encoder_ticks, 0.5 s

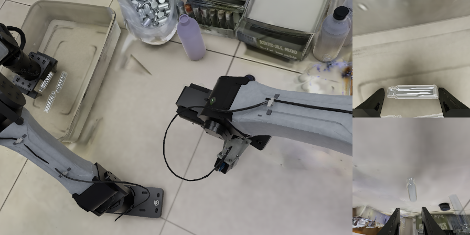R joints 68 115 85 -66 19 -79, 187 -6 58, 27 -22 -94, 54 84 -4, 33. L joints 41 122 87 -41 -7 -26, 323 623 18, 9 24 -97, 93 -36 -1, 81. Camera -8 -12 696, 30 28 -91, 10 -96 -26
2816,3359,3019,1299,2270,1145,33,2519,3436,3033,1578,1967,1749,81

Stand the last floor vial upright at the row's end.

2827,3344,3017,1301,2292,1116,33,2551,3431,3146,1446,2032,1525,82
